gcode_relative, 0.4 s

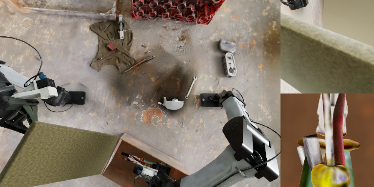R -325 -46 57, 3 35 -94, 93 -37 -10, 30. L -130 265 376, -72 -69 -6, -4 -4 100, 0. Camera -82 -3 715, 16 2 -99, 2 -100 -2

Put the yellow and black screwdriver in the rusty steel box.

T1 G91 G1 X-0.2 Y0.0 Z0.1 A-0.1 B0.2 C-0.1 S43.9
